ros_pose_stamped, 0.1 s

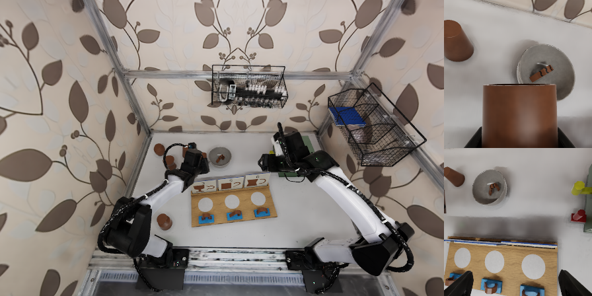R 309 -129 274, 55 31 -78, 17 -95 -25, 79. L 390 168 148, 74 -16 -65, 2 -97 26, 56. Camera -124 55 898, 63 1 -77, 1 -100 -1
right_pose: {position: {x: 0.3086, y: -0.1287, z: 0.2742}, orientation: {x: -0.942, y: -0.045, z: -0.298, w: 0.149}}
right_gripper: {position: 0.0792}
left_pose: {position: {x: 0.3901, y: 0.1684, z: 0.1481}, orientation: {x: 0.907, y: 0.061, z: 0.400, w: 0.115}}
left_gripper: {position: 0.0556}

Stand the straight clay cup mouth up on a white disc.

right_pose: {position: {x: 0.3040, y: -0.0904, z: 0.2758}, orientation: {x: -0.949, y: -0.047, z: -0.253, w: 0.183}}
right_gripper: {position: 0.0787}
left_pose: {position: {x: 0.3798, y: 0.1548, z: 0.1759}, orientation: {x: 0.874, y: 0.005, z: 0.460, w: 0.155}}
left_gripper: {position: 0.0497}
